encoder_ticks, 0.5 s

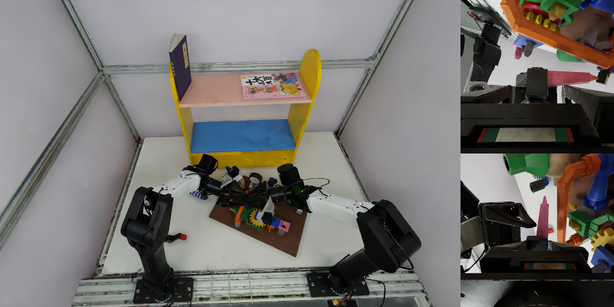R joints 30 90 47 4 -53 -104, 264 -5 149, 4 92 -38, -32 -35 -88, 29. L joints -23 105 69 -36 70 50, 271 18 154, -26 -91 -34, 94 -15 -31, 53. Camera -118 62 877, 65 -1 -76, -3 -100 -2
2384,3069,2581,2097,1450,861,29,1789,3247,2835,1643,2844,2620,53

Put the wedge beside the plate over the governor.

2384,3069,2581,2097,1450,861,16,1789,3240,2820,1634,2873,2613,54
